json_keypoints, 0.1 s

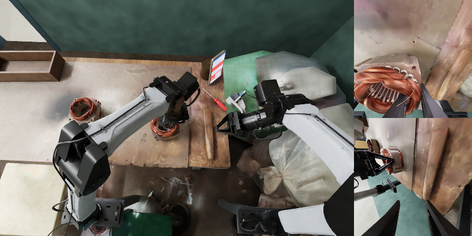R 293 -135 106, -9 71 -69, 5 -69 -72, 51. L 333 34 66, 3 -6 -100, 23 -97 7, 26. Camera 105 15 702, 36 2 -93, 5 -100 0
{"right": {"points": [304.0, -221.1, 189.7, 291.2, -110.6, 132.1, 295.0, -160.0, 80.7]}, "left": {"points": [328.5, 41.4, 186.1, 337.9, 11.6, 67.9, 327.3, 56.5, 64.8]}}

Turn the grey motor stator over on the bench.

{"right": {"points": [313.3, -223.6, 185.4, 298.5, -107.7, 140.1, 303.0, -151.9, 83.2]}, "left": {"points": [301.4, 21.0, 241.7, 318.6, -29.0, 133.5, 315.8, -10.5, 126.4]}}
